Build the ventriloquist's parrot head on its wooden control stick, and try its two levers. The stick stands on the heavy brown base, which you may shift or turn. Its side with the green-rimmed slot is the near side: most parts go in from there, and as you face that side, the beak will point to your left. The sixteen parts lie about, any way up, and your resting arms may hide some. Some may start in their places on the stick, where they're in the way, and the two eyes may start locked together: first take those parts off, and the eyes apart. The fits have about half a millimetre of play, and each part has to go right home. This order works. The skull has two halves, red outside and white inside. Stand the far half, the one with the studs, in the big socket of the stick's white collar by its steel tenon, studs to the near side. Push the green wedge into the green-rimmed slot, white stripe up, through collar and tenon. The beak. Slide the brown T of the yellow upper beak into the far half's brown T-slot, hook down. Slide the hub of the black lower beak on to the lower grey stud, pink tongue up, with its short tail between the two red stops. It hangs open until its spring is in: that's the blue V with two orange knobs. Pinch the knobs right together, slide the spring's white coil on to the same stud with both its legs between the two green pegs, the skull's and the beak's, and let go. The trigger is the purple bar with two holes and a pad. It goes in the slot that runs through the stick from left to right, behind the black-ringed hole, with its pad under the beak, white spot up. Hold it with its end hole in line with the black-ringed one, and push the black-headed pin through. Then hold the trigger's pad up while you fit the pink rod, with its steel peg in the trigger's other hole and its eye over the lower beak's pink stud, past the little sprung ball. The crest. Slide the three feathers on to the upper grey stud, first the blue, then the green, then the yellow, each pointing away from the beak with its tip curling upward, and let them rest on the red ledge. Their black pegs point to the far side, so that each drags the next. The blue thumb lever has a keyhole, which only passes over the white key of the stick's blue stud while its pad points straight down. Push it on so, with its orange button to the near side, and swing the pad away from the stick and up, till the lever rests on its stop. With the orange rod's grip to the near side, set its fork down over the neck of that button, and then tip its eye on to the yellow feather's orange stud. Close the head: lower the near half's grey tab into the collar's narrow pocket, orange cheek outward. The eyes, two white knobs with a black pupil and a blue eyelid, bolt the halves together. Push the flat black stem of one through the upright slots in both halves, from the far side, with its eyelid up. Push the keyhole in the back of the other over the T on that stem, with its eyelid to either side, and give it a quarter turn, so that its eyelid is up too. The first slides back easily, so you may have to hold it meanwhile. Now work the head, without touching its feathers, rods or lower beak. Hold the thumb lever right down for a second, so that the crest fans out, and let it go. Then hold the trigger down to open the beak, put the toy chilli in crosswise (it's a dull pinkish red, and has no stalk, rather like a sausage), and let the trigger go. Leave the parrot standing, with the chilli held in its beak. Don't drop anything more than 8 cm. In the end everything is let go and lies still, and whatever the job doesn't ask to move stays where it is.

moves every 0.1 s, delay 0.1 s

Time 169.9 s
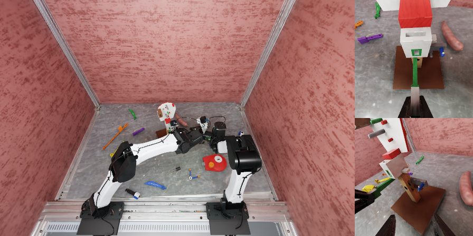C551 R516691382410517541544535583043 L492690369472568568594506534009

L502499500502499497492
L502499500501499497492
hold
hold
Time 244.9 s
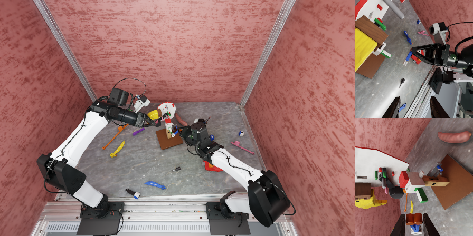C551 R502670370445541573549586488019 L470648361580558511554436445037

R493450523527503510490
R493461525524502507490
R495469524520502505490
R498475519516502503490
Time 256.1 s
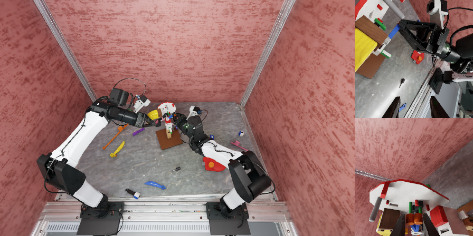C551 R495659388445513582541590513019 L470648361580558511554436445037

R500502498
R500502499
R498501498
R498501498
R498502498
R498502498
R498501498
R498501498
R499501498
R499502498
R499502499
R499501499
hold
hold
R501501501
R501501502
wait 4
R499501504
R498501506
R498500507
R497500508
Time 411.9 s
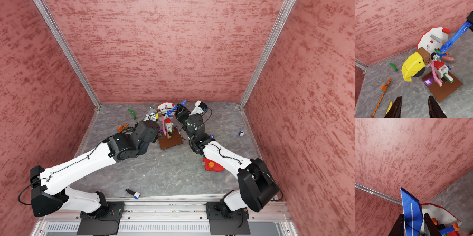C551 R501641388465499594546587518022 L467643361503544590593531482032

R495502505
R497508507
R499513509498501498490
R499513508498501498490
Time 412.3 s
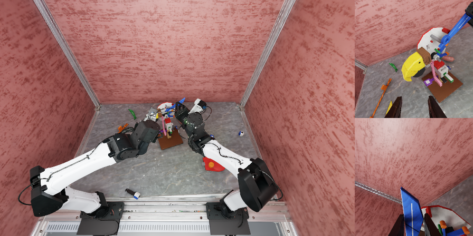C551 R500638388464497593545587520022 L467643361503544590593531482032

R500511507
R501508506
R501507505
R501507505
R501506504
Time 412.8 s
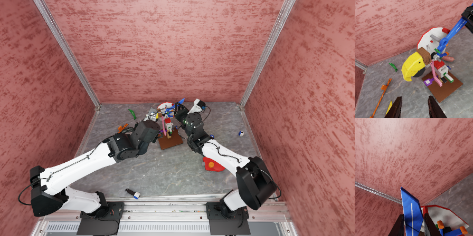C551 R499640389464498593546587519022 L467643361503544590593531482032

R501503503
hold
hold
hold
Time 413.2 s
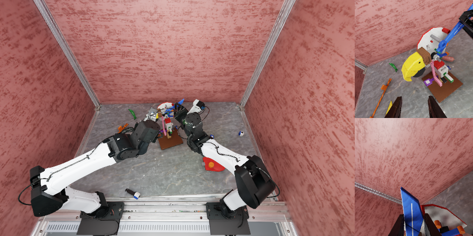C551 R499642389464499593546587518022 L467643361503544590593531482032

hold
hold
hold
hold
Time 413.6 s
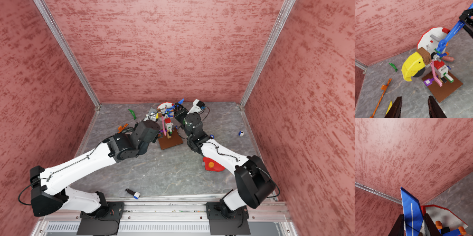C551 R499641389464499593546587519022 L467643361503544590593531482032

R502501501
R503501502499502500490
R503501501
R501501501
R501501501
R500501502499500500490
hold
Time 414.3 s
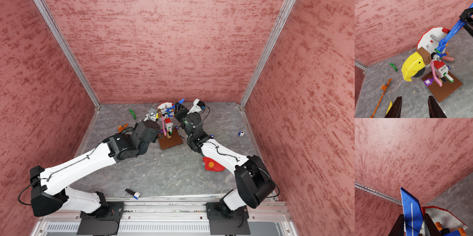C551 R499641390464499593546587519022 L467643361503544590593531482032

R500501501
R500502501
R501502501
R500503500
R499504500
R499503500
R498503500
R499502500
R499502500
hold
R500502501
R500502501
R500502501
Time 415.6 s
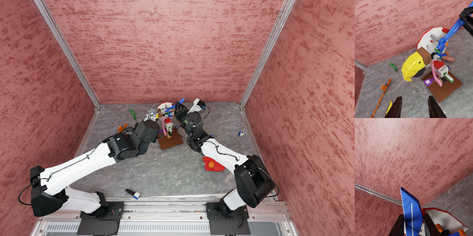C551 R500641390465499594546587519022 L467643361503544590593531482032

R501502501
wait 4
R499501503
R497500506499501501490
R497500505
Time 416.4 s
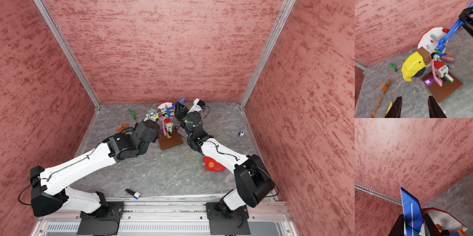C551 R500641391465499594546587518022 L467643361503544590593531482032

R497501506
R498500506
R498500505
R498500506
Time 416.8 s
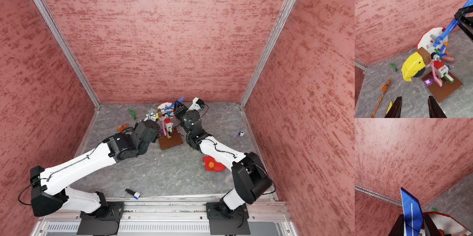C551 R499642393465500594545587517022 L467643361503544590593531482032

R498500506
R498500506
R497500506
R497500506
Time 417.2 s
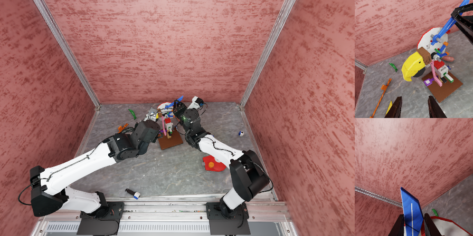C551 R498642395465500594545587517022 L467643361503544590593531482032

R497500506
R498500506
R497500507
R498500506
